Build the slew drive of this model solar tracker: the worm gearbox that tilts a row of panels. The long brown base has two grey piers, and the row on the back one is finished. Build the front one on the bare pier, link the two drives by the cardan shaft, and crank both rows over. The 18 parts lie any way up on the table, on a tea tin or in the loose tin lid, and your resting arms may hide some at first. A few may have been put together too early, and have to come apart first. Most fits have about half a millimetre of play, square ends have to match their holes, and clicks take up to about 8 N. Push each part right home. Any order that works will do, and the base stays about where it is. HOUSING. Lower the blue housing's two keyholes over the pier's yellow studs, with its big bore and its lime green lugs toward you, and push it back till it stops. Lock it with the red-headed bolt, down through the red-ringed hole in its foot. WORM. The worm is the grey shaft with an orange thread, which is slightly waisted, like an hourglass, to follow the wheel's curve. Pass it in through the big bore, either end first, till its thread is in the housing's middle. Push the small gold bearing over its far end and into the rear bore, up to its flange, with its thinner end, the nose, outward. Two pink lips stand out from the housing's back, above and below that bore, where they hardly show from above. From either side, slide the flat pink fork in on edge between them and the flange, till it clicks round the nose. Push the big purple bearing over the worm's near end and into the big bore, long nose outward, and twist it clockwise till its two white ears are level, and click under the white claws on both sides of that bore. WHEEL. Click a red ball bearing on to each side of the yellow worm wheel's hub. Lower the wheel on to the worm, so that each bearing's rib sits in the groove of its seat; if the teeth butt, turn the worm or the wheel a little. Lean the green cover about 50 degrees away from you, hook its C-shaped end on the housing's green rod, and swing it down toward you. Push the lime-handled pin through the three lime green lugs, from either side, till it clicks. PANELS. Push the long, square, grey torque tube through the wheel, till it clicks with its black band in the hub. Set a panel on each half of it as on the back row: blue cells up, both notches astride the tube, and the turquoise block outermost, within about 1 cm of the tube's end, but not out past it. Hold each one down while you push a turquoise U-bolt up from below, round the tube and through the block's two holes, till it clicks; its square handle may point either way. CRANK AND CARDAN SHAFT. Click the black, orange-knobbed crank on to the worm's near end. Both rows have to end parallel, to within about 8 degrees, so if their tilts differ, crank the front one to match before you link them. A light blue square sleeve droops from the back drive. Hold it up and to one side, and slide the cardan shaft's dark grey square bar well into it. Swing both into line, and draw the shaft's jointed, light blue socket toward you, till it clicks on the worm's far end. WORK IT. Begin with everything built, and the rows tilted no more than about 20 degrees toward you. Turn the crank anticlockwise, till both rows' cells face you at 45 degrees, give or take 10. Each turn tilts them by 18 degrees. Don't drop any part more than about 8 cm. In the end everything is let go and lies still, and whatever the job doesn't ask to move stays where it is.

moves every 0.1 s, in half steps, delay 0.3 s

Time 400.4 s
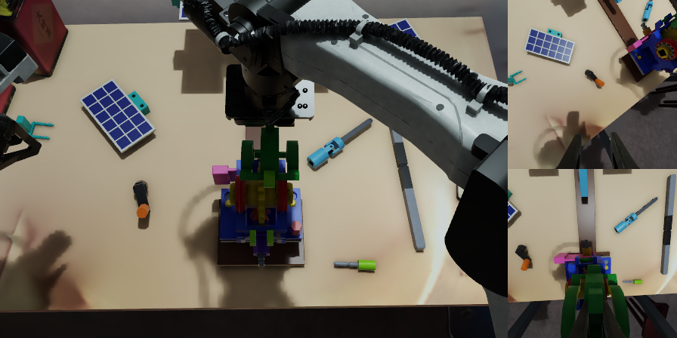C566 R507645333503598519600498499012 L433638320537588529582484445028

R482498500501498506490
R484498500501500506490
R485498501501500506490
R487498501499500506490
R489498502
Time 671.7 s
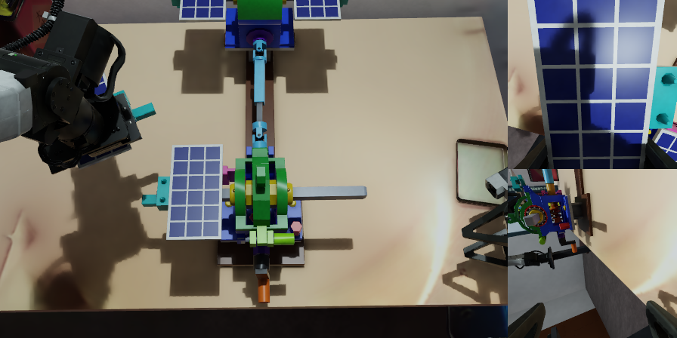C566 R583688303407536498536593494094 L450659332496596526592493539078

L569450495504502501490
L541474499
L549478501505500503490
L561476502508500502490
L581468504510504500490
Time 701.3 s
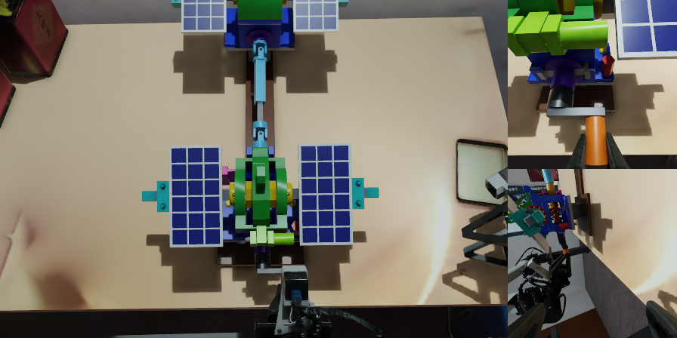C566 R583689303407536498536593494094 L515690287497550586600501502018

L463452500506502499490
L453458500507502504490
L445468500509502506490
L437478498508502508490
L429490498510502510490
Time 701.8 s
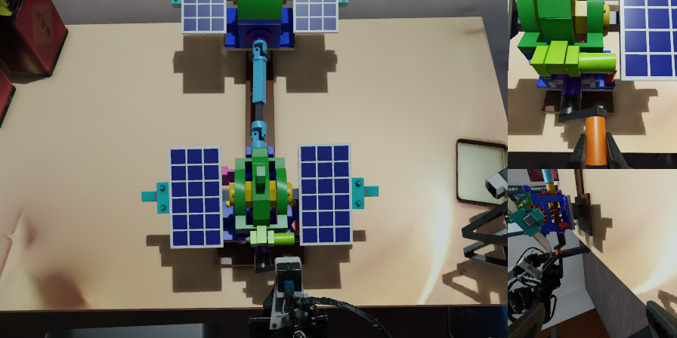C566 R583689303407536498536593494094 L513683287498553585600497504018

L422500499509502512490
L418512500511502517490
L412524500510502521490
L410538500509502525490
L407548502510500529490
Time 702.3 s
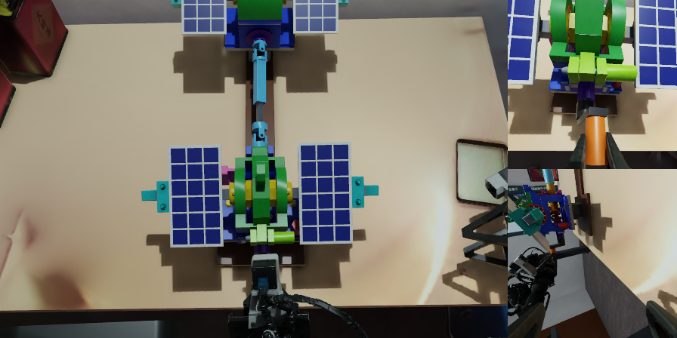C566 R583689303407536498536593494094 L508680287503554584599490503018

L412560500507500530490
L410576500507500534490
L410590500504500538490
L410604500502500544490
L412614499498498547490
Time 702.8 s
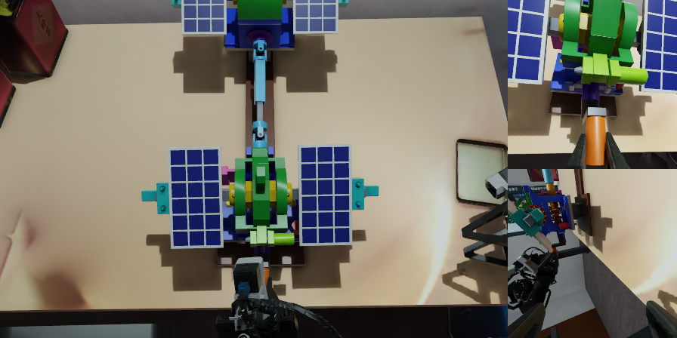C566 R583689303407536498536593494094 L507681287508551586598481502018

L406610499492498552490
L395604501488498555490
L381596500486498560490
L377594499486498562490
L375594498486498562490
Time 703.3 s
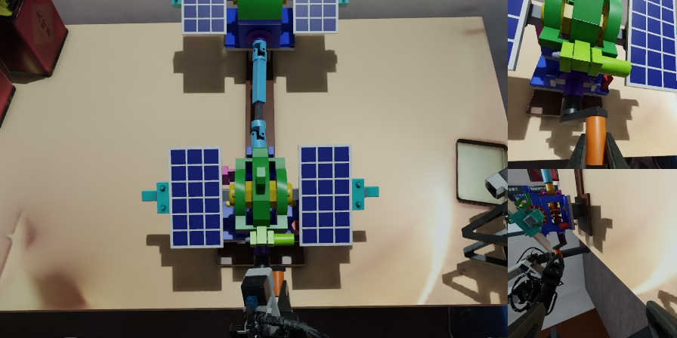C566 R583689303407536498536593494094 L512684287513543590596472500018

L375594498486498562490
L375590498486498562490
L375588498486498562490
L375588498486498562490
L377588499486498562490
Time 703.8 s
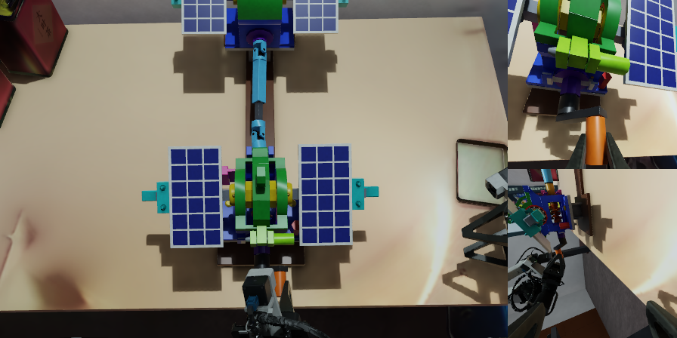C566 R583689303407536498536593494094 L513684287513542590596471499018

L377586499486496560490
L377586499486496560490
L375588498486496562490
L500500500500500500490
hold
L496504501
L490504500
L488504499501500506490
L488504499503500507490
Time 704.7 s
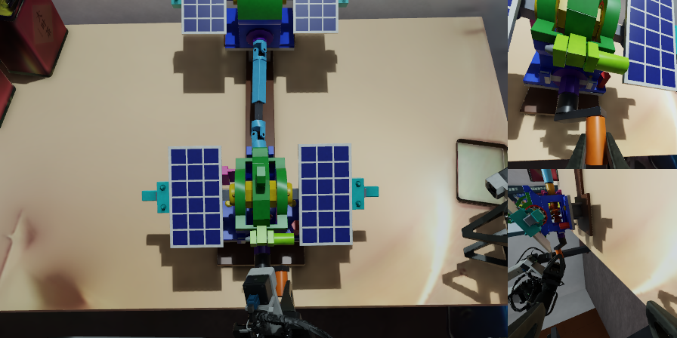C566 R583689303407536498536593494094 L513684287514543589595470499018

L490508500499498520490
L494512501497498532490
L494518501495498542490
L492522500496498546490
L490522500498498547490
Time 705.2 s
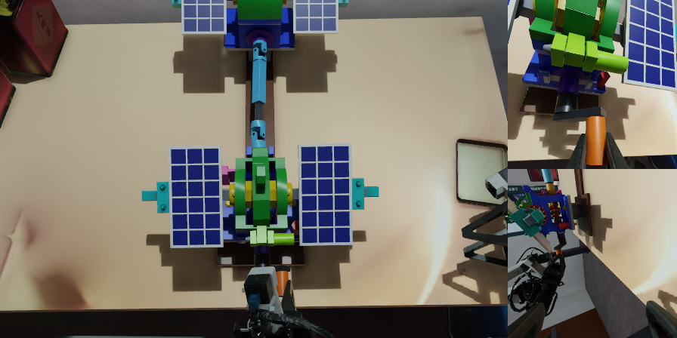C566 R583689303407536498536593494094 L514685287513544589596472500018

L488518499498498545490
L482508498498498534490
L480498498501500523490
L476492499502500517490
L472484498503500513490
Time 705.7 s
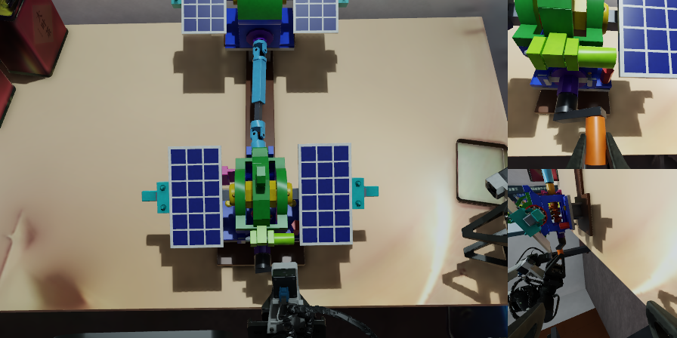C566 R583689303407536498536593494094 L515686287501550587600494502018

L462478497503500513490
L453474498503500513490
L449476499503500513490
L449484499503500513490
L451488497503500513490
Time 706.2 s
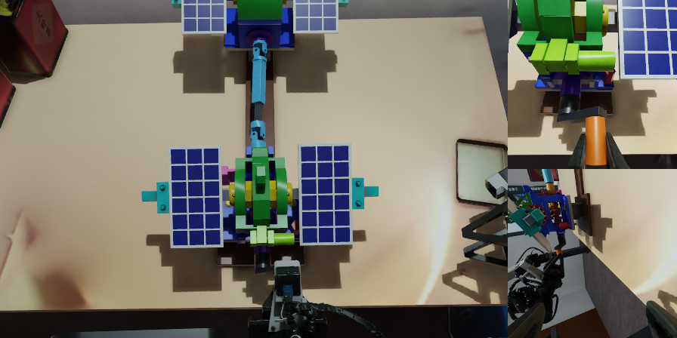C566 R583689303407536498536593494094 L514684287500551586600497502018

L457494499503500513490
L457498499503500513490
L457500499504500511490
L451500497503500513490
L453502498505500513490
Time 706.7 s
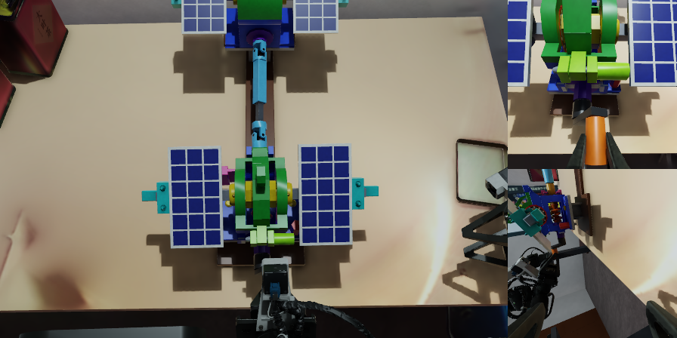C566 R583689303407536498536593494094 L510681287500551586600496502018

L457502499505500515490
L461504499505500515490
L461502499505500515490
L461502499505500515490
L461502499504500517490
